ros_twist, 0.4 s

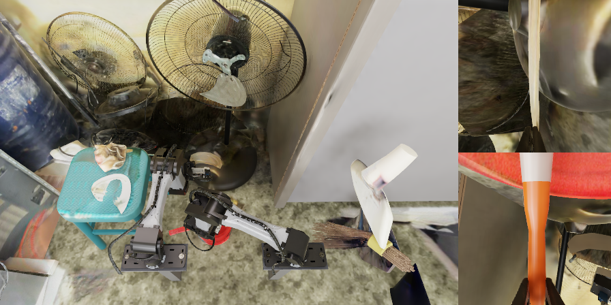R 276 9 185, 81 -38 -45, 37 92 -12, 16. L 510 164 178, 82 -21 -54, -53 9 -84, 4. Camera -171 0 1386, 52 -2 -85, -1 -100 1

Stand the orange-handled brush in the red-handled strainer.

right_twist: {linear: {x: 0.000, y: 0.001, z: -0.001}, angular: {x: 0.01, y: -0.01, z: 0.00}}
right_gripper: {position: 0.040}
left_twist: {linear: {x: -0.002, y: 0.001, z: 0.000}, angular: {x: 0.00, y: -0.01, z: 0.00}}
left_gripper: {position: 0.000}
